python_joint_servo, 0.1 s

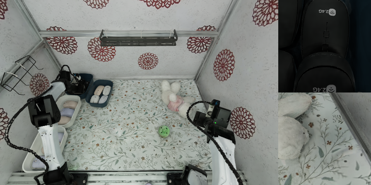R joints -26 57 42 -34 -1 -1, 269 -428 177, 64 -29 -71, -40 -92 1, 84. L joints 12 142 119 -36 12 11, 590 391 49, 53 -12 -84, -8 -99 9, 59. Camera -59 -62 796, 64 0 -77, -1 -100 0
right.servo_j([-0.452, 0.999, 0.741, -0.589, -0.015, -0.025])
right.gripper.move(0.084)
left.servo_j([0.218, 2.485, 2.069, -0.631, 0.213, 0.197])
left.gripper.move(0.059)

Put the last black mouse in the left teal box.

right.gripper.move(0.085)
left.gripper.move(0.071)
